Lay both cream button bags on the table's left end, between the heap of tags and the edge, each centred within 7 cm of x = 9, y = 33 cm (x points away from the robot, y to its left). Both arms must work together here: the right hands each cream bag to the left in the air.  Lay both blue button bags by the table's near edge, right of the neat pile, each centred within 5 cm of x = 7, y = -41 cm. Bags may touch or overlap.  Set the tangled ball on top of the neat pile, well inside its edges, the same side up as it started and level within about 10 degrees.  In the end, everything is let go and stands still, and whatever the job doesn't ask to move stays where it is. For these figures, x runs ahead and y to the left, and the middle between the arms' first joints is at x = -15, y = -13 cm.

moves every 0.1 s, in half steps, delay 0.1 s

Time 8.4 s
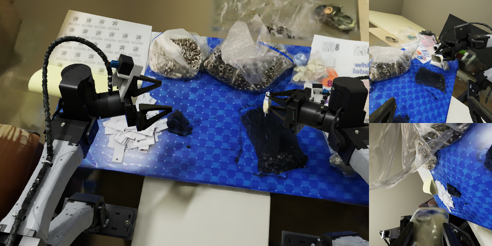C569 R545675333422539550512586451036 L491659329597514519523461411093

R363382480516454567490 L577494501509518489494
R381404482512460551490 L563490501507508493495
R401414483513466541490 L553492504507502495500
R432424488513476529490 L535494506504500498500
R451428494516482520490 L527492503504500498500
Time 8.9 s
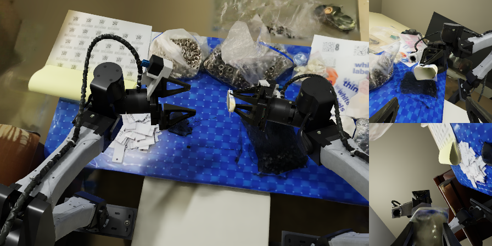C569 R522670330406517531499586449036 L504661327599511508512460409087

R474430499518488514490 L515490504
R486434500518492512490 L509486505506500497500
R494440499515494510490 L505486505506500497500
R494446499515494510490 L503488506506500497500
R494446499515494508490 L503486506506500497500
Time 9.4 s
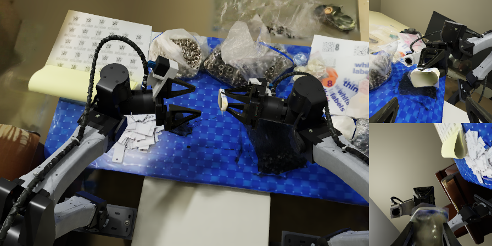C569 R520668330405514529498586450036 L506661327599511508512460409087

R494446499515494508490 L503486506506500497500
R496452498513494509490 L502486504
R498466496511496507490 L502486504
R500480496506498503490 L502488504
R502490498 L502492502
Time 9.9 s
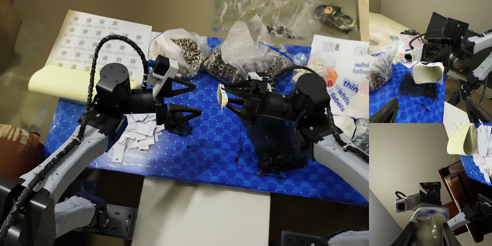C569 R519663330404509527496589455036 L506660328599510508512461409087

R502494498
R502494498
R502494498
R502494500
hold
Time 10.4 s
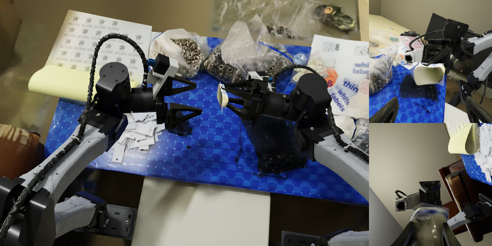C569 R519661330404508527495590456036 L506659328599510508512462408087

hold
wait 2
L519498510502496500500
L539496522504492500500
L559496523504492500500
L567494522504494500500
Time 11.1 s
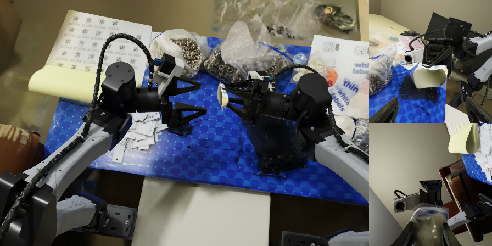C569 R519661330404508527495589455036 L512660329599510509512462408087

L558494513504496500500
L549496506502500500500
L525496505
L511496507
L501494506
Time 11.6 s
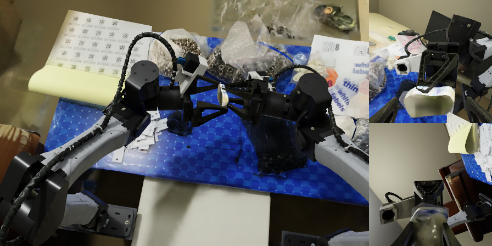C569 R519661330404508527495589455036 L521661329599511508512462408087

L498494504
L498494504
L498494504
L498494504
L498496502
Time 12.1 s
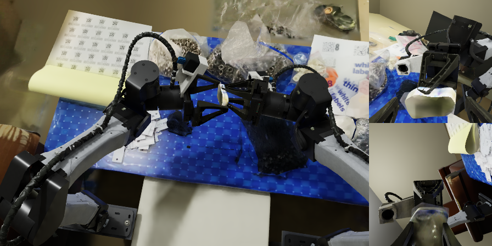C569 R519661330404508527495589455036 L521660330599511508512462408087

hold
hold
hold
hold
L500502500500500500460
L500502500500500500460
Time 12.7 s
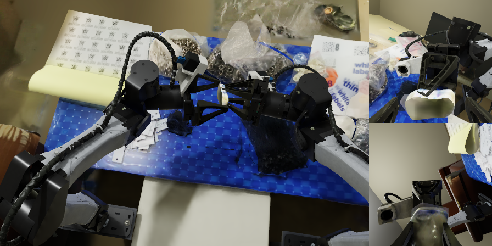C569 R519661330404508527495589456036 L521660330599511508512463408069

L500502500500500500460
L500502498500500500460
L500502500500500500460
L500502500500500500460
hold
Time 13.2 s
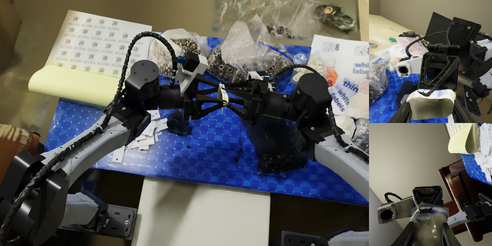C569 R519661330404508527495589456036 L521660330599510509512463408051

hold
R500502500500500500518
R500502500500500500518
R500502500500500500516
hold
L500504498
L500504498
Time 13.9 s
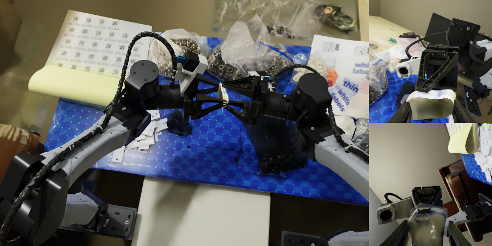C569 R519661330404508527495589456053 L521660330599510509512464408051

L500504498
L500504500
L500504500
L500504500
R514510496497504494500 L487506493496504502490
R526520495497508488500 L474510487496506502490
R555528487495518478500 L445516480497506506490
R580534482496528470500 L419516477499504508490
R616554494495538460505 L388532471510494519490
R638574508494544450505 L371554465518486530490
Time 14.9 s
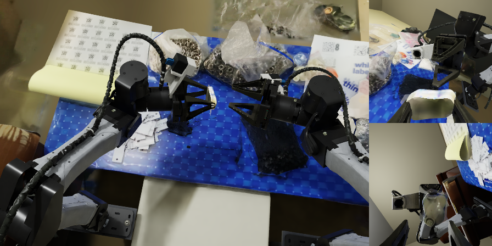C569 R529661328409516537500591459055 L510663330598515512517462409051

R650598527489550437507 L356580455524482548490
R652612528483554425505 L349594449527480561490
R646606527480550420507 L353596451531480571490
R644584529484548417505 L357598452529480579490
R641566532484542415507 L364594456522484584490
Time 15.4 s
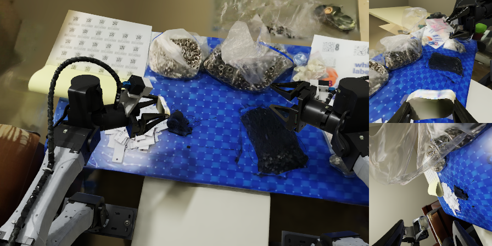C569 R554674335435546560518587453065 L483672326586536535542488410051

R639566532480538414505 L366588459519486588490
R633574537472534413506 L369578461509490592490
R631582537465532411500 L369562463505494592490
R626582542461528412500 L369552465493498591490
R624576544459526410500 L369550463482502589490
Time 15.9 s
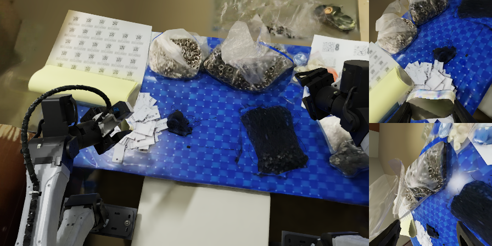C569 R578683347483575564547563439073 L454688322547573550551524417051

R617572555457520410500 L373550463465506581490
R614572561457516410500 L373552463454510574490
R607576574456512417500 L376560474445512559490
R602580583456510421500 L381562484443516547490
R589582588467508439500 L389580501451514530490
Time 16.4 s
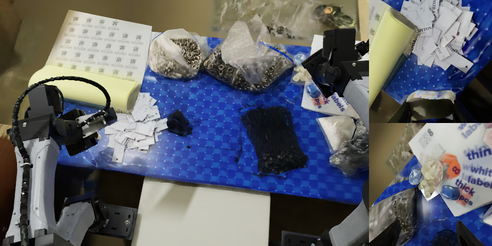C569 R597695368527583548563523425073 L430700320512596525540518410051

R581586585475508457500 L395592514460514519490
R561580557483508474500 L421594513477508509490
R549570543488508485500 L444586517493506505490
R534556514489506491500 L473562507502504502490
R521542508491506493500 L495552493498502498490
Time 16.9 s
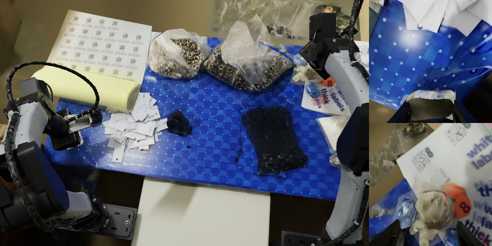C569 R605709384540581542564508423073 L415719322505600508538505407051

R514530498491504495500 L505538487495502495490
R513524494491504495500 L508528485493502495490
R513522488491506495500 L510518483493502495490
R512524486491506495500 L512512478491502493490
R512524486491506495500 L512508478491502493490
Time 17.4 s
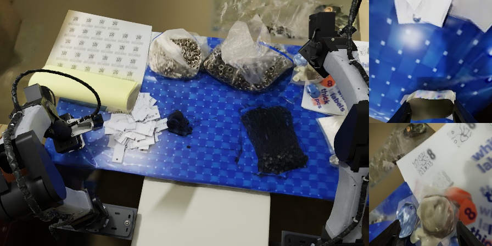C569 R605710385540581543564509424073 L414724322505600507538505407051

R514524486491506495500 L510506479491502493490
R512522486491504495500 L510504481493502493490
R511516489494504497500 L510504481493502493490
R507506491 L512504480493502493490
R504502496 L512504480491502493490
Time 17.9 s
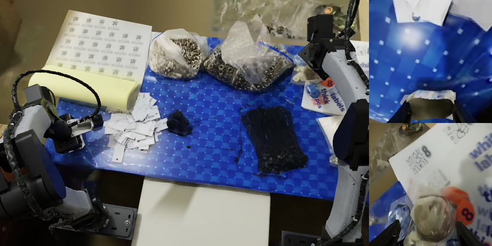C569 R607712384543582539563504422073 L414724322505600507537505407051

L512504480491502493490
L510502485493500495490
L509500489
L507500495
L504498498
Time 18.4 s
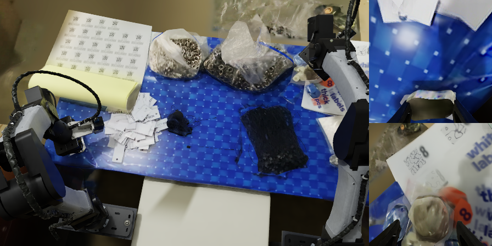C569 R607712383543581539563504422073 L415725320507600504537501407051

hold
hold
R505506511 L502496500500500498515
R511512523502498500500 L502494500500500500515
R513532527 L502494500500500500513
R513548523504498500500 L498494504
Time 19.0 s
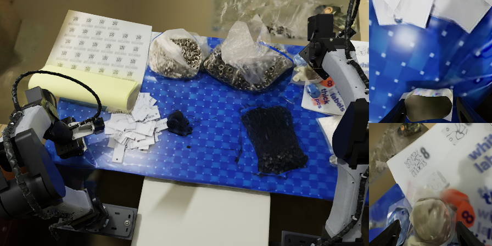C569 R608714385543581539562504422073 L416725319509600502537499407064

R506550515 L497494506
R499546510502496500500 L495494509
R496536502498496500500 L495494509
R496530500 L495494509
R496522500 L495496509
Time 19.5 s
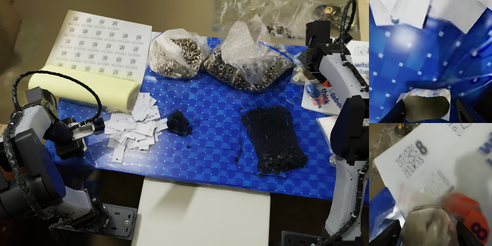C569 R610721386544581538561504421073 L416725318509600502537498407064

R496516500 L495496509
R496510502 L495498509
R496510500 L495498507
R496510500 L495498507
R496510500 L495498507
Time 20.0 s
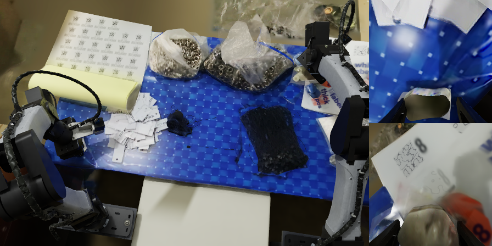C569 R610723386544581539561505421073 L416725319509600502537499407064

R496510500 L497498506
R496508500 L496500504
R496506498
R496504500
hold
